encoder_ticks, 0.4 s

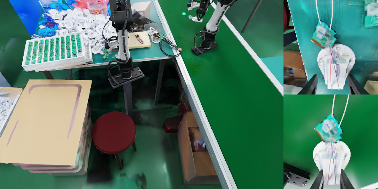R joints -23 80 58 -68 -1 -58, 206 -393 112, 1 1 -100, 58 -82 -1, 26. L joints -19 87 41 -47 0 -92, 199 242 18, -4 1 -100, 96 -29 -4, 50. Camera -664 572 818, 51 -29 -81, -47 -88 2
1790,2954,2707,1271,2041,1393,26,1836,3038,2516,1519,2051,1006,50

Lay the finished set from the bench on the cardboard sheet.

1790,2954,2707,1271,2041,1393,0,1837,3034,2510,1543,2051,1013,44
